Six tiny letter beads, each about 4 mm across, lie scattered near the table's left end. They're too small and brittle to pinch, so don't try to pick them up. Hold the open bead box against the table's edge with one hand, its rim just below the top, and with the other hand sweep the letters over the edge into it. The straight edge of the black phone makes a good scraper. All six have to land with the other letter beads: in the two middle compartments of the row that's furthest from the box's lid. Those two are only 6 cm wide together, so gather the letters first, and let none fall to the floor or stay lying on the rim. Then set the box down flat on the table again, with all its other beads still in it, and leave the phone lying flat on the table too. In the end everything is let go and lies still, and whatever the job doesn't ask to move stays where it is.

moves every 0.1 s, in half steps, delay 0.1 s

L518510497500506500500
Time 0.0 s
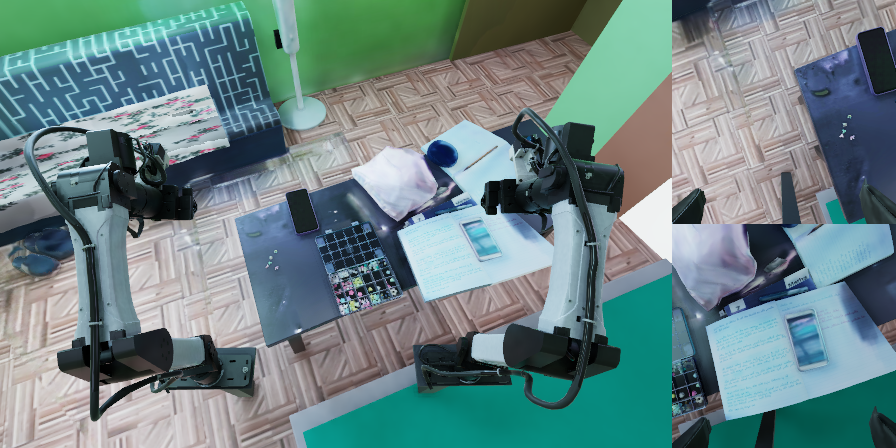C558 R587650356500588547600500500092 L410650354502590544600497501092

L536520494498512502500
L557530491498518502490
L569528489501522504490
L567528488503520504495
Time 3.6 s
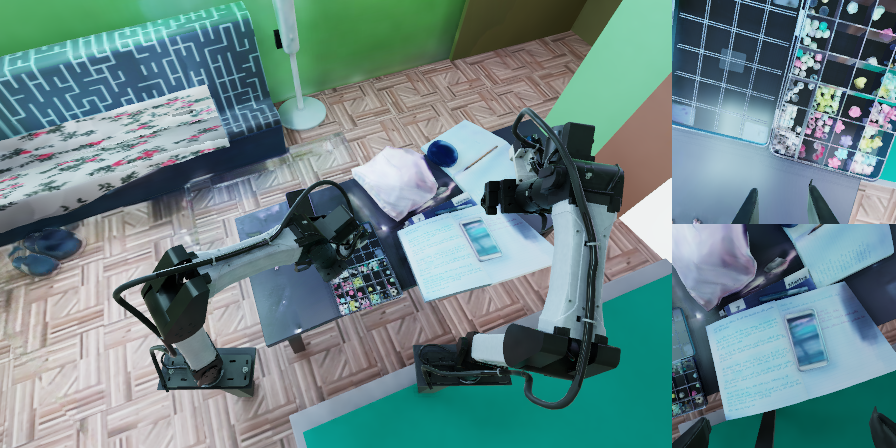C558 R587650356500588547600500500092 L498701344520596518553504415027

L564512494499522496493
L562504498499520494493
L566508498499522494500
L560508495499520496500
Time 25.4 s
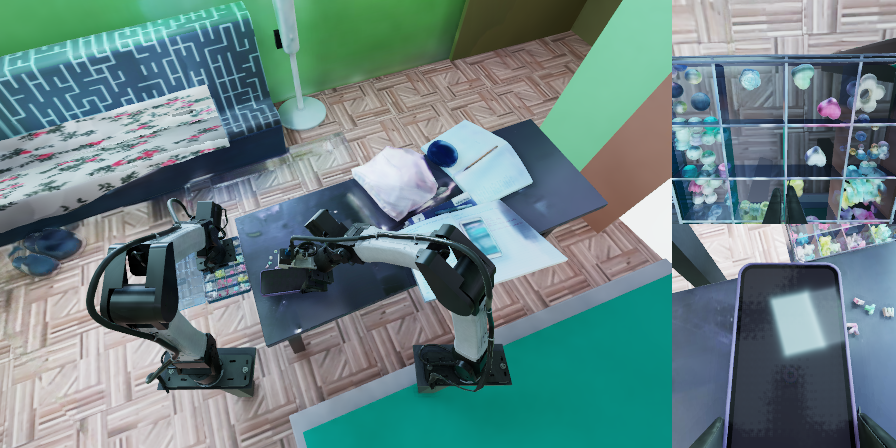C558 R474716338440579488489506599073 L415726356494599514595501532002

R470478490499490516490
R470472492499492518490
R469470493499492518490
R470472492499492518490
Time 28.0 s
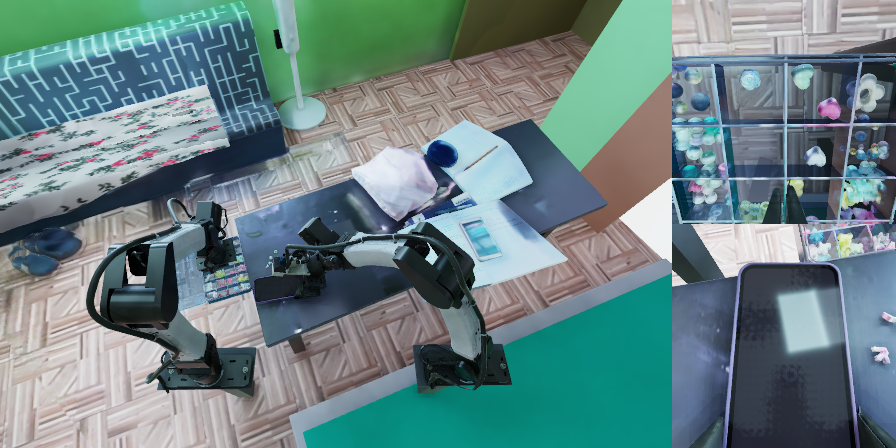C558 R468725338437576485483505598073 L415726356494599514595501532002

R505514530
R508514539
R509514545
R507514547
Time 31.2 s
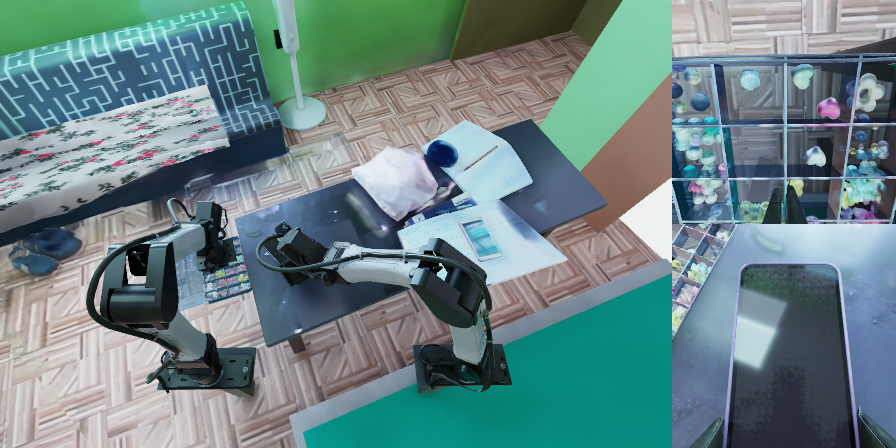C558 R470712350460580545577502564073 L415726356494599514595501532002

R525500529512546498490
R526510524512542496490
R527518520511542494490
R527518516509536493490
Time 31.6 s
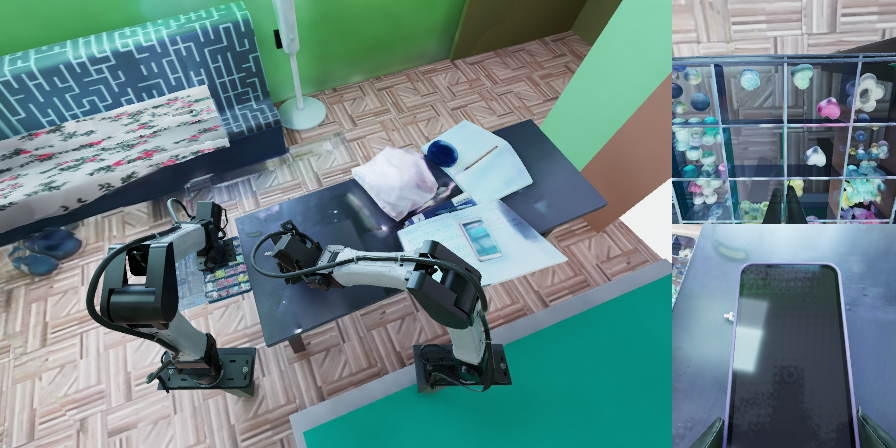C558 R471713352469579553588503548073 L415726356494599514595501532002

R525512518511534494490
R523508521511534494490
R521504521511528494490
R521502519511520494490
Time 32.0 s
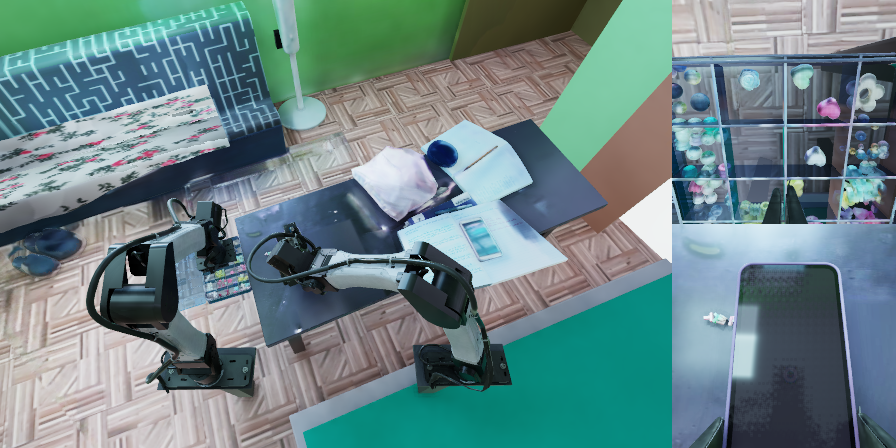C558 R472715352476579556593502537073 L415726356494599514595501532002

R521500517511514492490
R521498517511512492490
R521498515513510492490
R521498515513510492490
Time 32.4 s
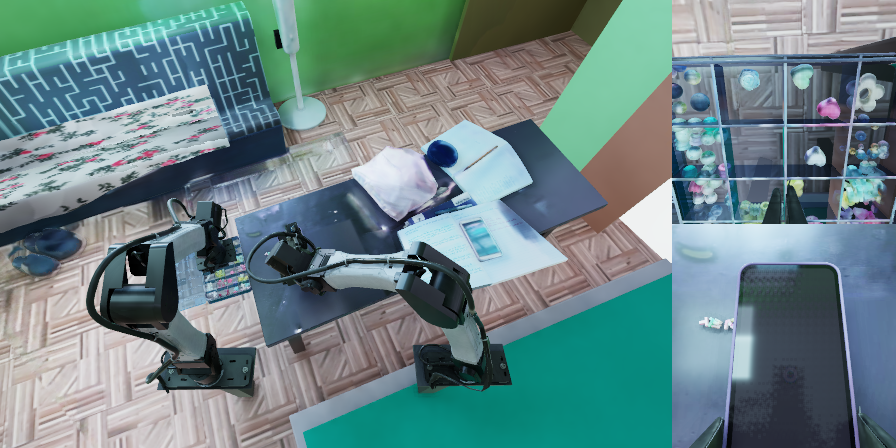C558 R472715352477579557594503534073 L415726356494599514595501532002

R518500513511508492490
R516502510507506493490
R513504506505504493490
R509504503
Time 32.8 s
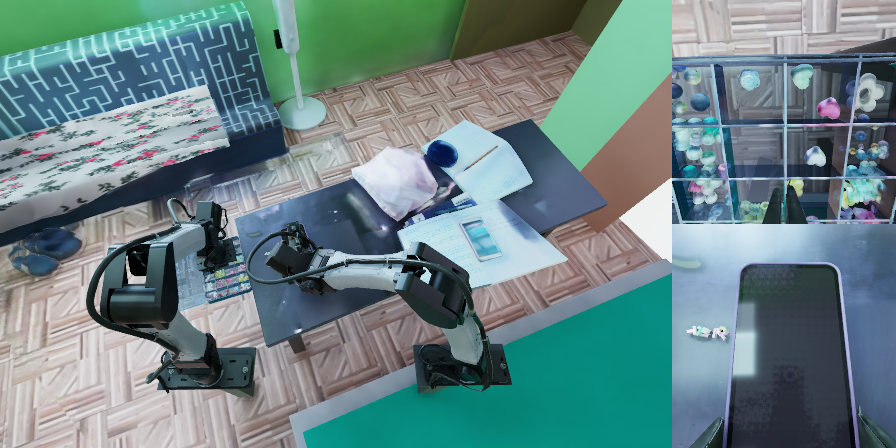C558 R473715354481577561595499531073 L415726356494599514595501532002

R504502501
hold
hold
hold
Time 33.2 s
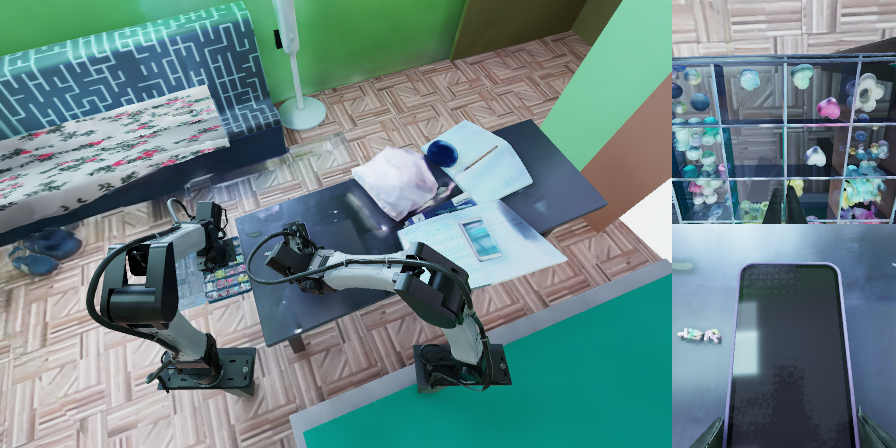C558 R474715355483577562595498530073 L415726356494599514595501532002

R501520496
R501538496498498502490
R503556495498496502490
R509570491
R508568489497496494490
R502558490497496496490
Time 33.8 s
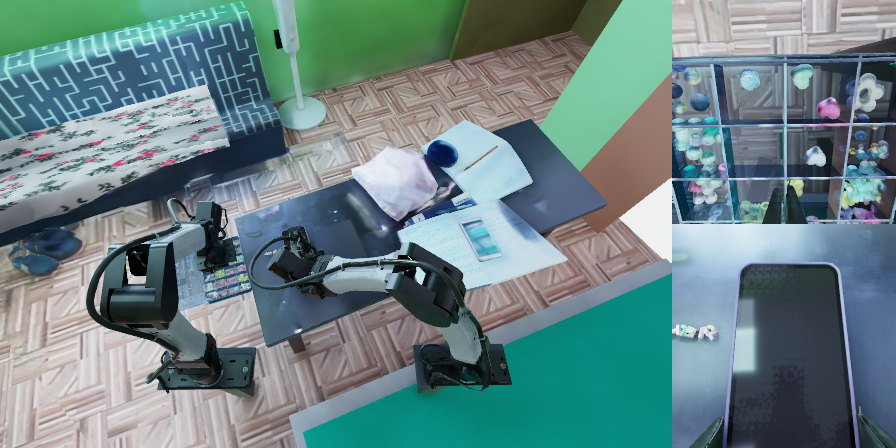C558 R473722355481575563595500530073 L415726356494599514595501532002

R490534487
R482516487
R473514484
R465512481495496497490
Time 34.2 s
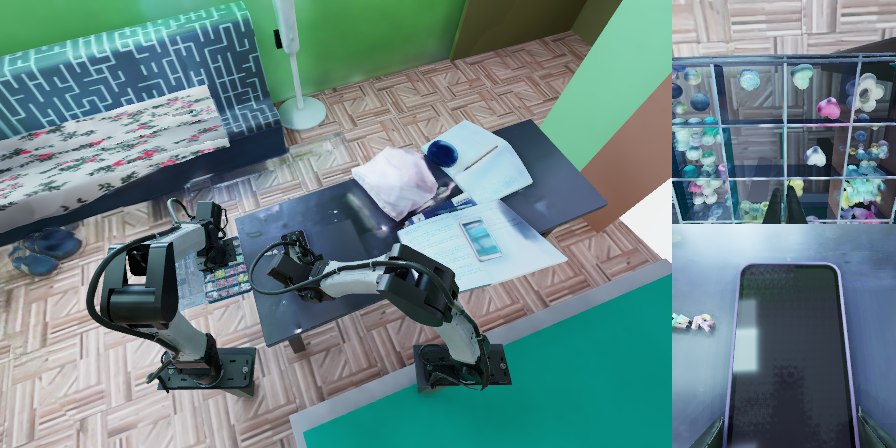C558 R472725354481575563595499530073 L415726356494599514595501532002

R448512476
R433514474
R420514470
R418514468
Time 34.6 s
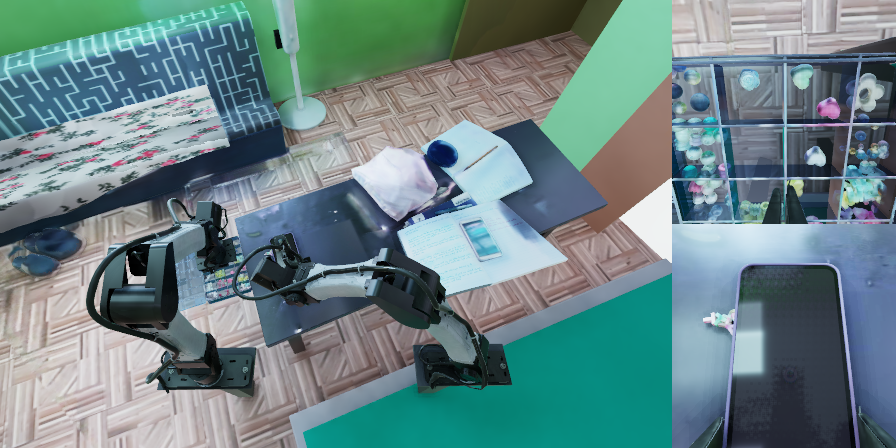C558 R463725351481575563595497531073 L415726356494599514595501532002

R416514470
R417514472
R419516472
R418516470
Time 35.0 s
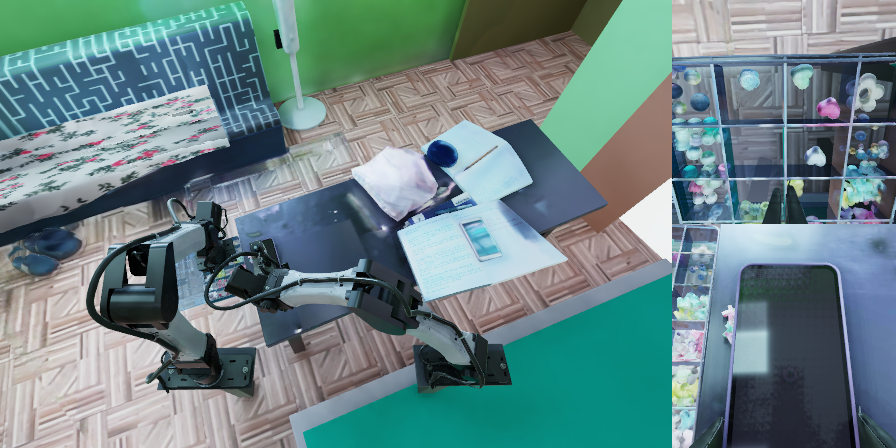C558 R449725347481576563595497532073 L415726356494599514595501532002

R431516474
R442514479
R480506491
R510496502
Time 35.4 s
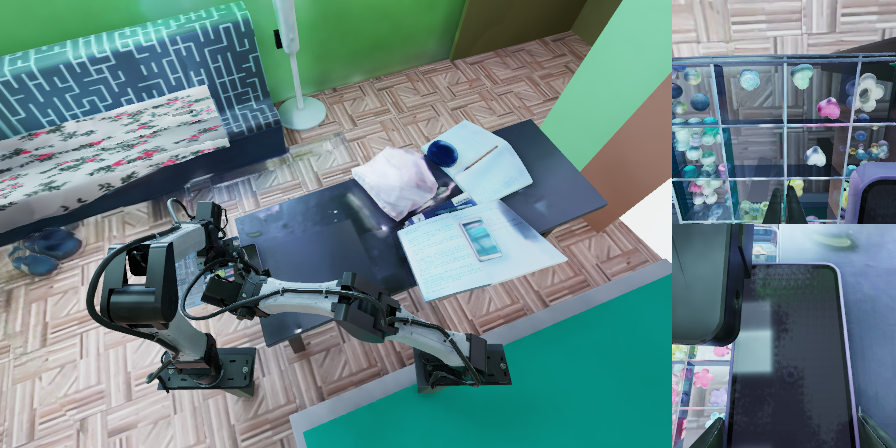C558 R438725343481575563595497532073 L415726356494599514595501532002

R545484513
R570472518
R561474515
R565466526
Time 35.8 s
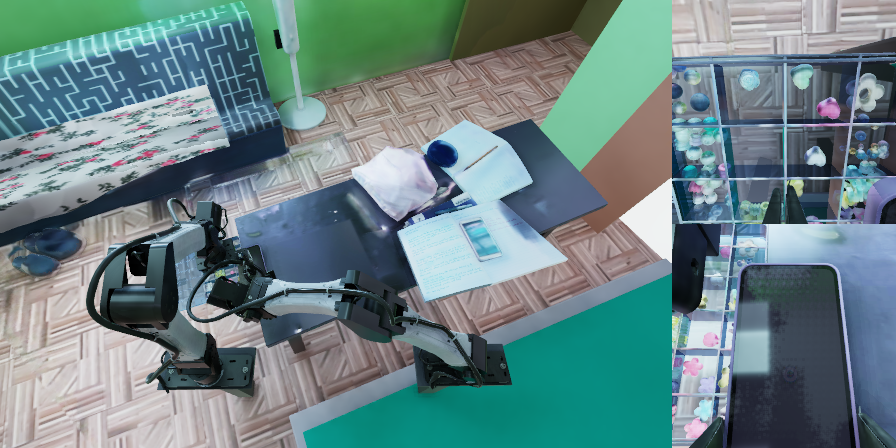C558 R443725343481576563595497532073 L415726356494599514595501532002

R565460530
R563456527
R555452528
R542450522499498506490
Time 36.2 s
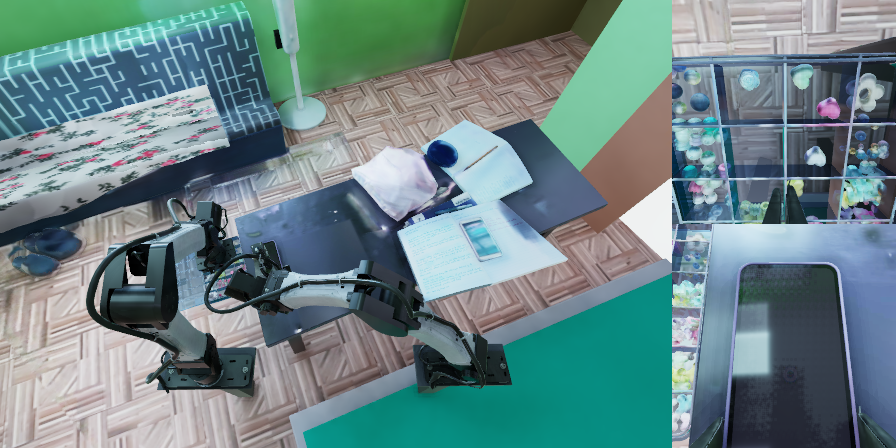C558 R453724346484577562595495531073 L415726356494599514595501532002

R537448518499496508490
R529448518499498508490
R527450518501498508490
R519456515501498508490
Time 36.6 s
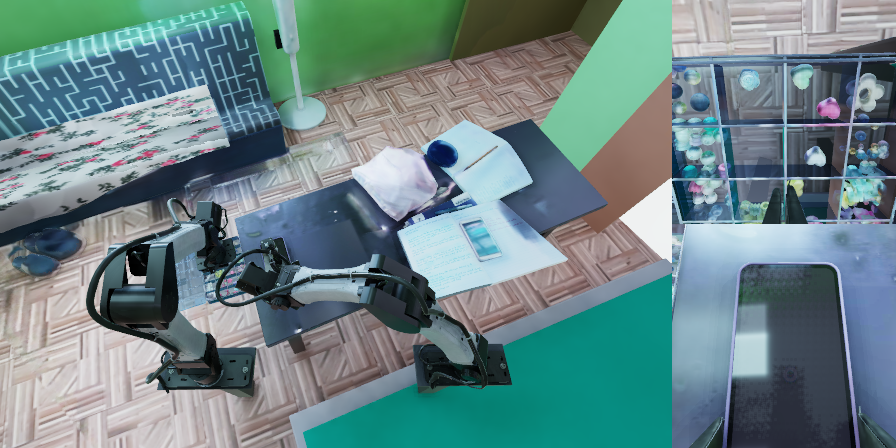C558 R459722347484577561595495531073 L415726356494599514595501532002

R518458513501498508490
R516458514501498508490
R518456513501498508490
R519454515501498508490
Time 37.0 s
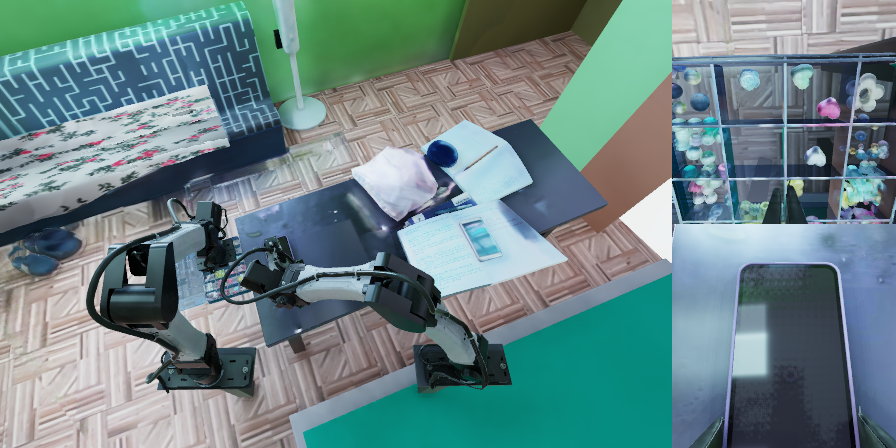C558 R461721348484577561595495531073 L415726356494599514595501532002

R519456515501498508490
R512458514499498508490
R508462511499498508490
R505464509501498508490
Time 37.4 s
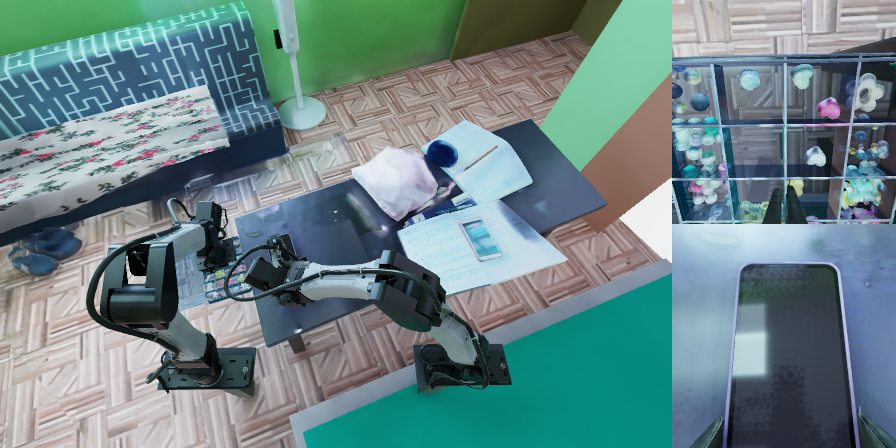C558 R463720349484577561595495531073 L415726356494599514595501532002

R505464507501498508490
R505464509501498508490
R504462510501498508490
R502464510501498508490
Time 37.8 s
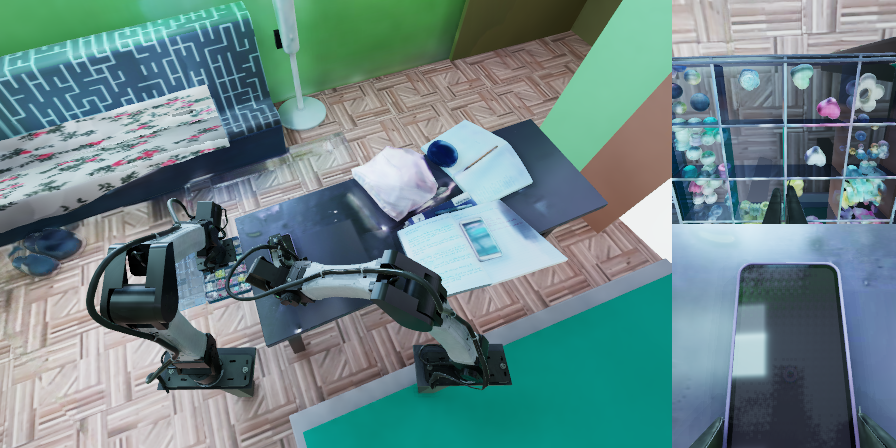C558 R464719349483577561595496532073 L415726356494599514595501532002

R501478506
R502496500
R502508498
R502510498
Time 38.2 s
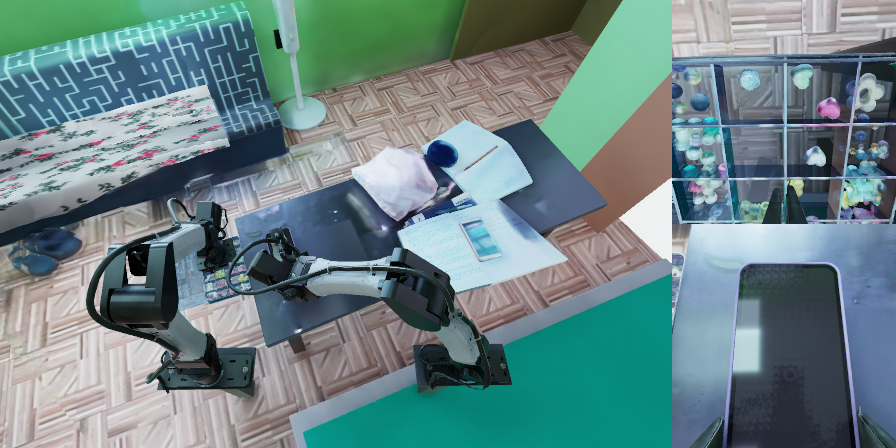C558 R464715350480576562595499532073 L415726356494599514595501532002

R500506500
R500506500
R500504500
R500504500
R500504500
R500504500
R500504500
R500504500 L487492496
R500504500 L474482492498500502499
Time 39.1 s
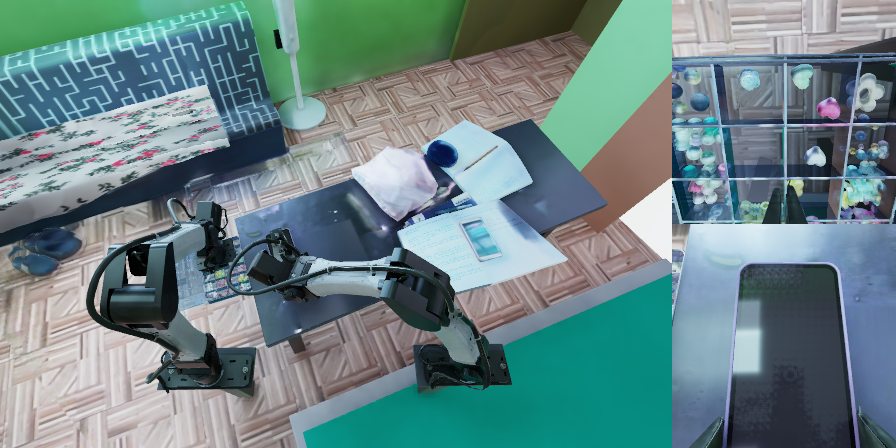C558 R464715350480576561594499533073 L415726356494599514595501532002

R500504500 L468456491
R500504500 L463432496501498506499
R518504499 L474412518507494509499
R534506499 L485402537512490512499
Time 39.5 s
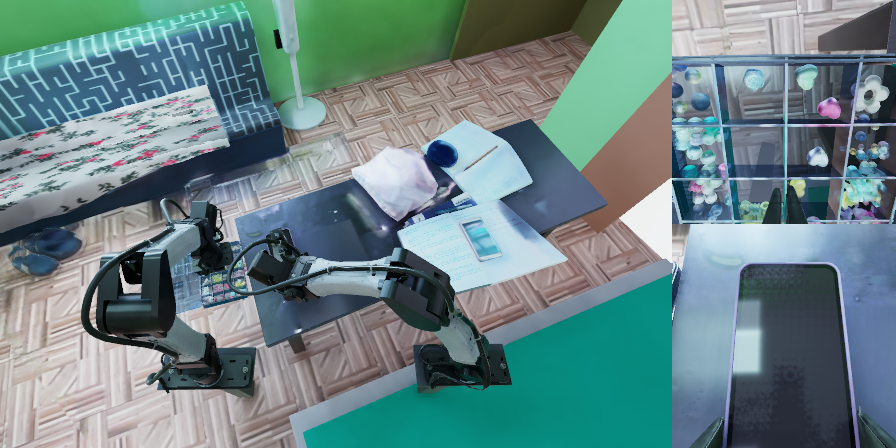C558 R464715350480576561594499533073 L416721352499600509596499526002

R540504500 L488418538512488514499
R551484502 L508450537508484515499
R555468502503500508490 L524474537506480515499
R565466500503500508490 L536486537503478518499
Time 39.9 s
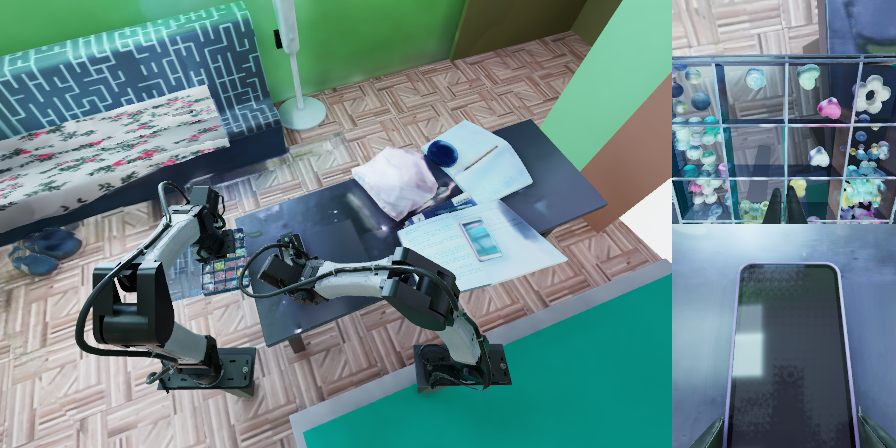C558 R472720349483578560595496532073 L422710356501599513598497521002

R569474499503500508490 L536494539501474518499
R573482499 L533498541501470520499
R574486497 L531498546505470519499
R572488497 L532498548505470521499
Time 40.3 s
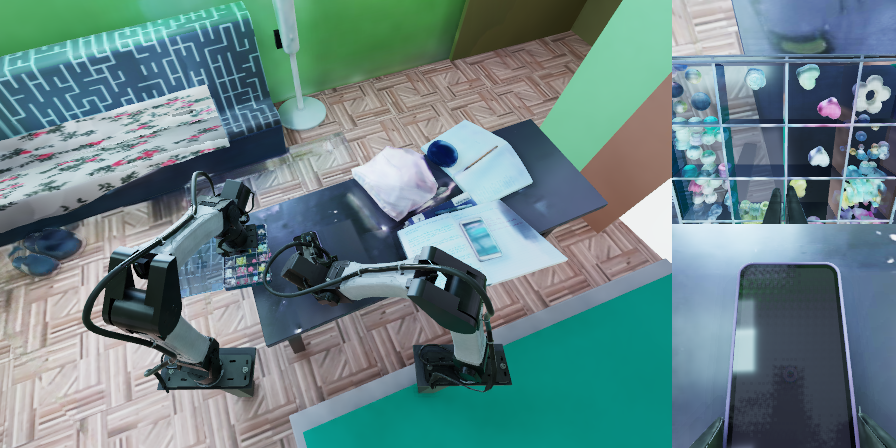C558 R484718349481577562595499530073 L437710359502599511598496518002

R570486495 L532500550505470521499
R570488495 L532500552507470521499
R570490495 L533500554509470521499
R570492495499496504490 L533500556509472521499
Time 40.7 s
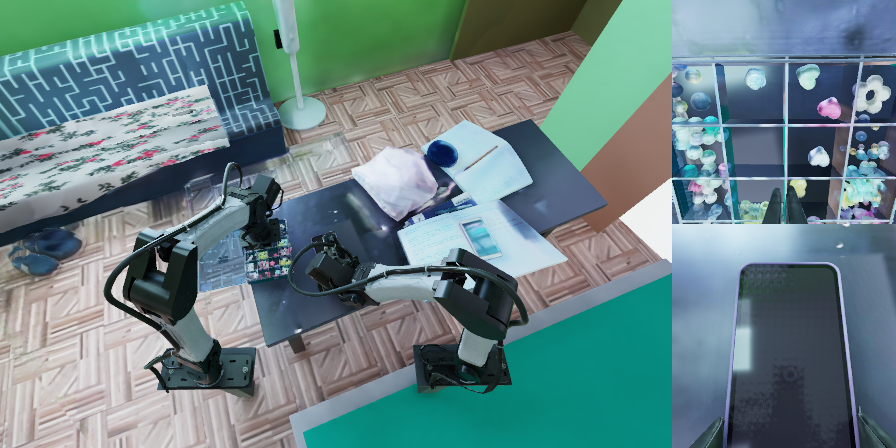C558 R497718349482576562595499530073 L450710363501599510598497519002

R570494495499496504490 L533500556509472521499
R564498494499494504490 L535502557510472523499
R558504495500494502490 L537502559512474522499
R556508493500494502490 L538504561513474520499
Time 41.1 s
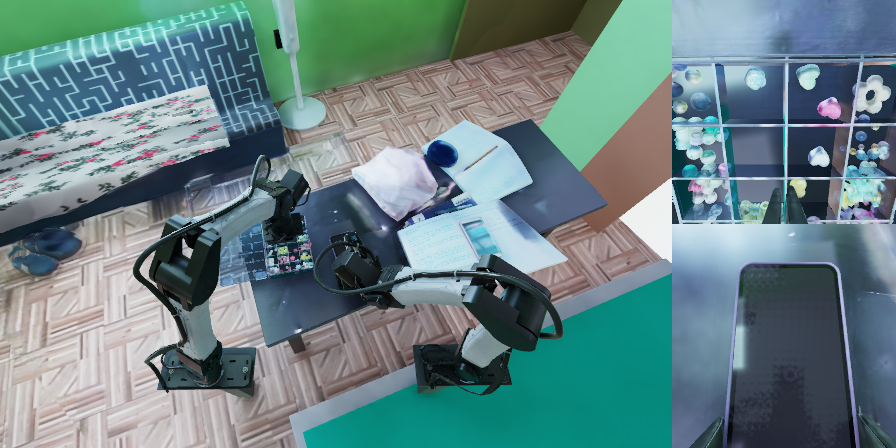C558 R510718349481576562596501529073 L464711367500600509598499520002

R544518495498494502490 L534508560513474520499
R530524497498494502490 L525512559513474520499
R516526498498492500490 L517514556513474520499
R509522495498492500490 L498512551513476520499
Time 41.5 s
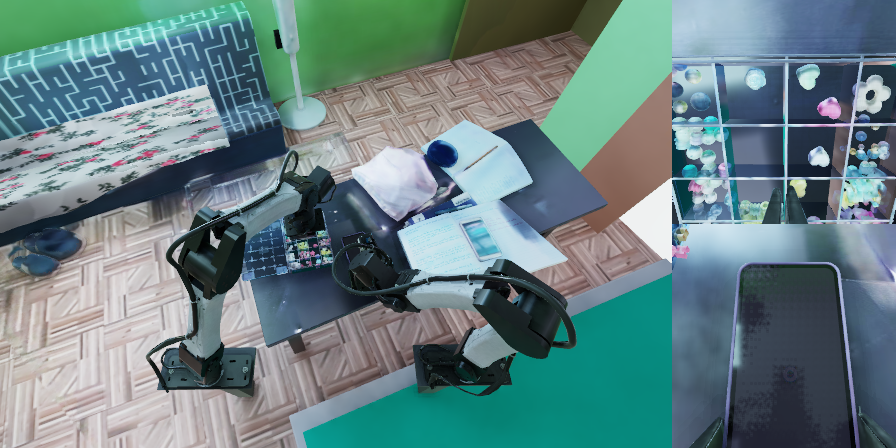C558 R517721350480575563596502529073 L477712371499600508598500521002

R507526495498494498490 L483520547513476518499
R507530495496496499490 L472526543515478518499
R507532495495496497490 L468530539513478518499
R509534493495496497490 L467530537513480518499
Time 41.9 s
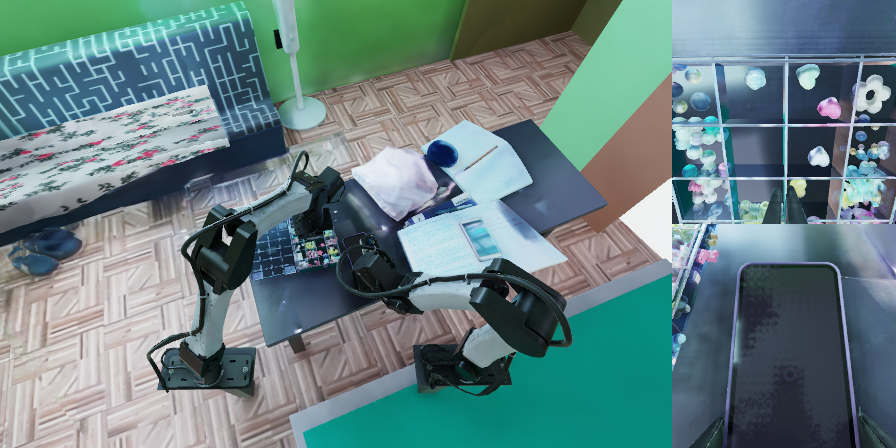C558 R518723350478574563595503530073 L481714373498600508598500522002

R507528493495496497490 L465528536513480520499
R505522493495496497490 L463528534513480518499
R503516493495496497490 L461530532513480516499
R501514494496496499490 L456534529512480514499
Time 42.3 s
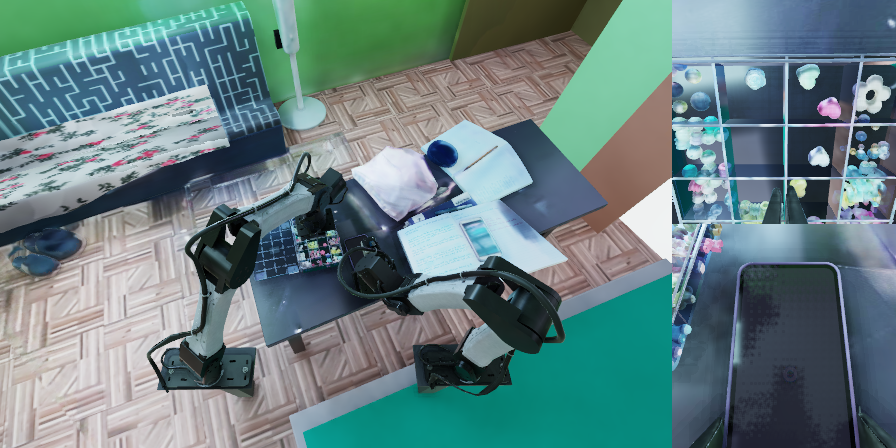C558 R519725350479575563595502530073 L482716374499600509597499522002

R501514494 L451538524510480515499
R501514494 L451528522508480515499
R503512493 L453516523508480515499
R503512493 L457510525508480515499
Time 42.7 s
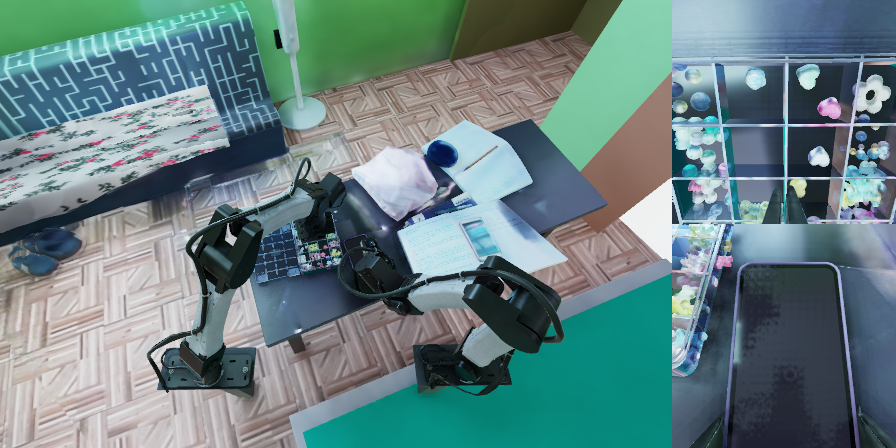C558 R519725350478574563595502531073 L482720374500599510597498522002

R503512493 L457510525508480515499
R503512493 L457510525508480515499
R503512493 L458510527508480515499
R503512493 L459508525508482515499
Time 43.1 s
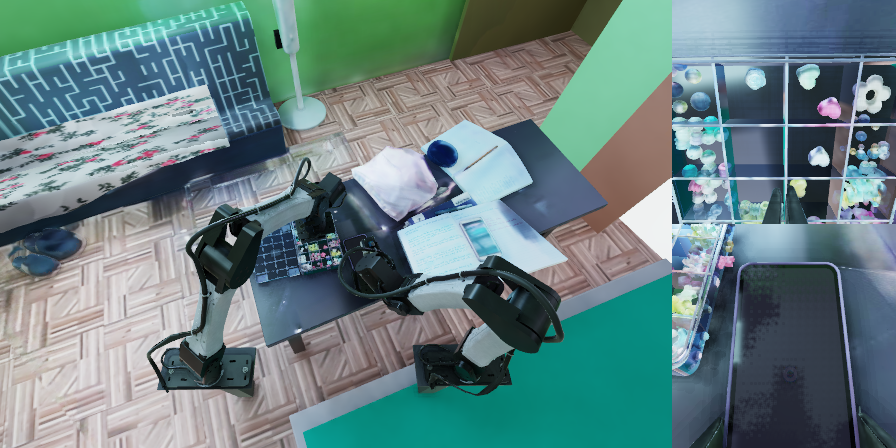C558 R519725350478574563595502532073 L482720374500599510597498524002

R505510493 L463508522508486515499
R505510493 L472508516506492513499
R505510493 L483508509504496510499
R505510493 L491504505503498506499
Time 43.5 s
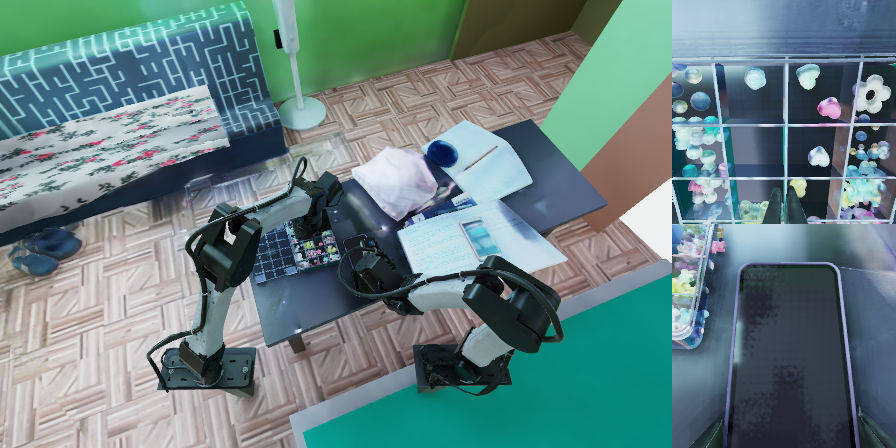C558 R519725350478574563595502532073 L478721376495599513595501530002

R505510495 L494502503
R505510495 L494504503
R505510495 L494504503
R505510493 L494502503
R505510493 L494502503
R505510495 L494504503
R505510495 L494502503
R505510495 L494502503
R505510493 L494502503
R505510493 L494502503
R505510495496500499519 L494502503501500504517
R505510495496500499519 L494502503501500504517
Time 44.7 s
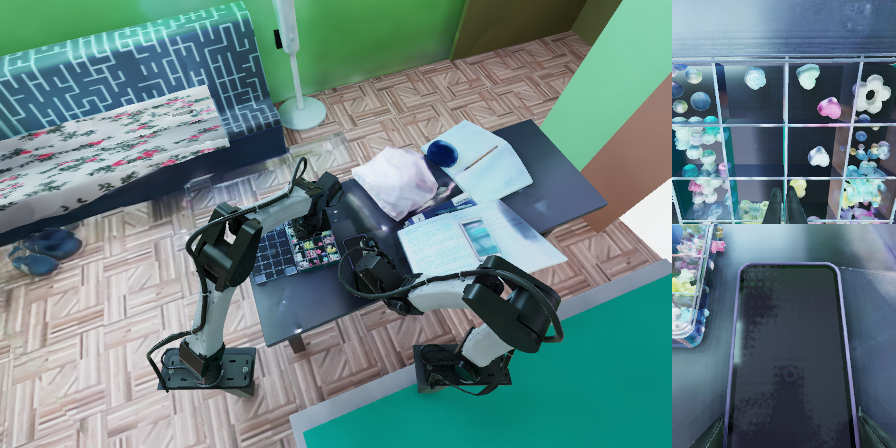C558 R519725350477574563595502532074 L477721377493599514595502531004

R503508495498500498516 L502500498500502500511
R501508492 L515494492496504490500
R501508492 L519494491494504489500
R501508492 L519494489494504489500
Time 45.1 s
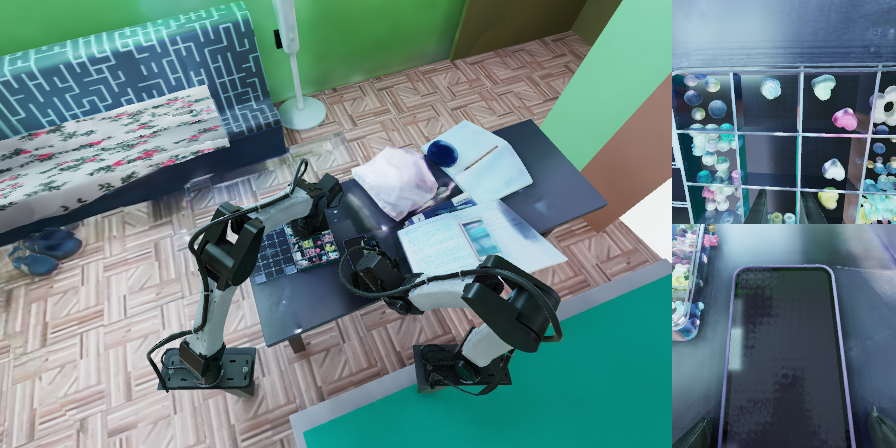C558 R519725351478574563595503530091 L475722378487598516595507532017

R497490496500498502500 L519476493498504486500
R494470499505498507500 L520458497504504485500
R492442499507498509500 L521432503509502482500
R490412500510498513500 L519406507517502479500
